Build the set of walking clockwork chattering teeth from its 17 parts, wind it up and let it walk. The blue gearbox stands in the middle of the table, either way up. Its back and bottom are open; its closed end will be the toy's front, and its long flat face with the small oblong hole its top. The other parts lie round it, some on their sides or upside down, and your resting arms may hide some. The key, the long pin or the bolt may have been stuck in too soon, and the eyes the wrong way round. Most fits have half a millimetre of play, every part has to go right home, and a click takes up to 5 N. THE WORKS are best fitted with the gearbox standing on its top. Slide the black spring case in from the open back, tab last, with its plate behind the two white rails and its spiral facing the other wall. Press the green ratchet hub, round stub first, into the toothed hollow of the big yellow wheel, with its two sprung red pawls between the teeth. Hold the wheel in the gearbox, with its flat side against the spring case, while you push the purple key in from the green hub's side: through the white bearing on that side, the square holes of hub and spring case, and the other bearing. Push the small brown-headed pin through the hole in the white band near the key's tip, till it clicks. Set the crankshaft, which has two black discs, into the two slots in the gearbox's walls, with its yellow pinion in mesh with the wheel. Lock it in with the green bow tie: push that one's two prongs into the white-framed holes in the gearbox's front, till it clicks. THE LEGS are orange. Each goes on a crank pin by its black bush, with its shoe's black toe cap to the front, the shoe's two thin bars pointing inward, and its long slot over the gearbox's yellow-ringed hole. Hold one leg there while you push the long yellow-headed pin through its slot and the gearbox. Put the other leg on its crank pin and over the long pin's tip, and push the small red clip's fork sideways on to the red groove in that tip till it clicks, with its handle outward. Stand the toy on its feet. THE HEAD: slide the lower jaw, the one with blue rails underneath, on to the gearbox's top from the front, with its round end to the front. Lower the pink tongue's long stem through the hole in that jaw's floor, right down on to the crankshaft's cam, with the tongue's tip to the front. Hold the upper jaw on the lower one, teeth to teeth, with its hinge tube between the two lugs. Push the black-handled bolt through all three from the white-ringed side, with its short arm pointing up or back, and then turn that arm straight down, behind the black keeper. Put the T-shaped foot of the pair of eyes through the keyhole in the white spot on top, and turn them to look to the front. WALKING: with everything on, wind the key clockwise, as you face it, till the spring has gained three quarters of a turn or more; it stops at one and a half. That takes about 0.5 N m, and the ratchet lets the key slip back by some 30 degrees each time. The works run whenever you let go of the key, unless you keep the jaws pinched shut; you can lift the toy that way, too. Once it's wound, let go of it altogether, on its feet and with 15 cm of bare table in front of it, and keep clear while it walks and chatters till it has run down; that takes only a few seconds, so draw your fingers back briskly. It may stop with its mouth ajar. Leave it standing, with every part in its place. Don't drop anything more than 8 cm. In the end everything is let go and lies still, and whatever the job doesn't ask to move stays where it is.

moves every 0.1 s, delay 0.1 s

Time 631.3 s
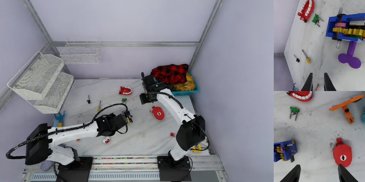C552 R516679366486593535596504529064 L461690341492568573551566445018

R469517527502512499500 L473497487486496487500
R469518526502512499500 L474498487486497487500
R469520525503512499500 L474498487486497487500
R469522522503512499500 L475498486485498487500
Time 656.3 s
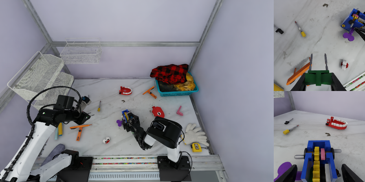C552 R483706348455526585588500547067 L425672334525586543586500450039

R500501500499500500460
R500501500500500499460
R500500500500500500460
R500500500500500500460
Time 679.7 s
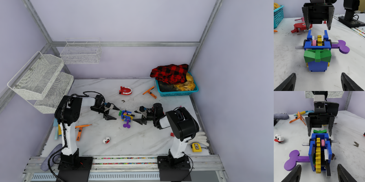C552 R495704349405525518519501598061 L466711354594526479478500402075

L521501498
L515496503503498499500
L511494506504498499500
L510494505505498500500
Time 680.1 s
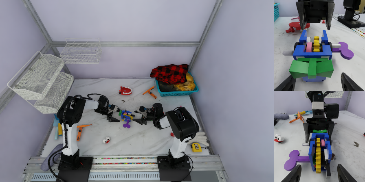C552 R495704349405525518519501598061 L472714352594526477477497403075

L510494504504499500500
L510495502504499500500
L509495503504498500500
L508496502503498501500
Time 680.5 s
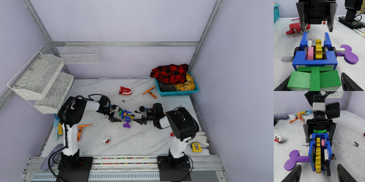C552 R495704349405525518519501598061 L475714352594525478477498403075

L508496502504498501500
L506494504505498501500
L503495505505498501500
L501495506505498501500
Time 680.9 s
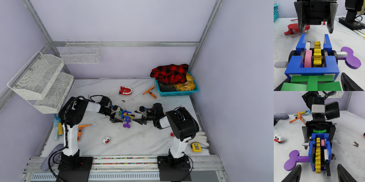C552 R495704349405525519519501598061 L478714351594524477477497403075

L500495505504498501500
L500495505504498502500
L500496504504499502500
L499496504504499502500
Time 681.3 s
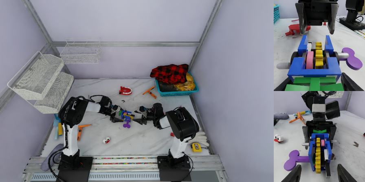C552 R495704349405525519519501598061 L478714351595524478478498402075

L499499503503499502500
hold
hold
hold
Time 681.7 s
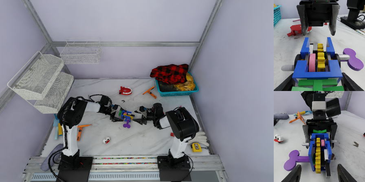C552 R495704349405525519519501598061 L478713352594526480479500402075

L500501500500500500460
L500500499500500500460
L500500499500500500460
L500500499500500500460
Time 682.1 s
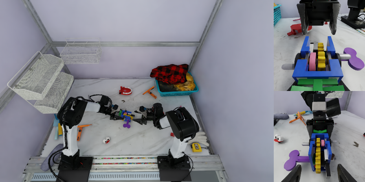C552 R495704349405525519519501598061 L478713352594527480479500402046

L500500499500500500460
L500500499500500500460
hold
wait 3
R503495494503503498513 L500490500
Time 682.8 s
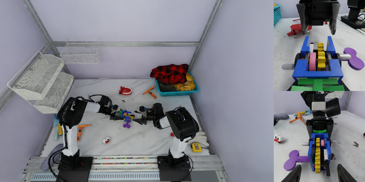C552 R495704349405525519519501598061 L478713352594527480479501402046

R507490488507505495513 L500480500
R509484481512508492507 L500474499496499500490
R510484477514510490500 L501468499493499499490
R507490476514512488500 L501468498487498499490
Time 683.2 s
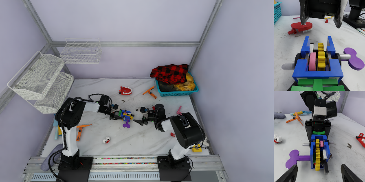C552 R497698346407525527525490596074 L477711352593530481481499402046

R508496478513514486500 L502470498482497499490
R508500482513516485500 L502472499478496500490
R509501485513517485500 L503471500476495500490
R509504488513518484500 L503469501476495500490
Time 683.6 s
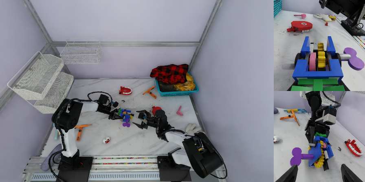C552 R497690339413526542533468589074 L476707350593532481486481403046

R510505490513519484500 L504466503476495499490
R510506493513519483500 L504465504476495499490
R510506495513520483500 L504465504476494499490
R510507497514521483500 L504465502476494499490
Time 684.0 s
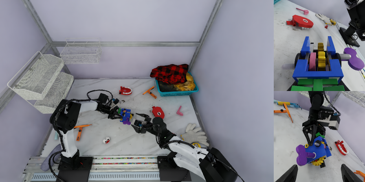C552 R495685333422526556539450577074 L476704350592533479495457410046

R510506499515521483500 L504465502476494499490
R511504501517522484500 L504465503476495499490
R511501503518523485500 L504465503476495499490
R508498505519522486500 L504464503476495499490
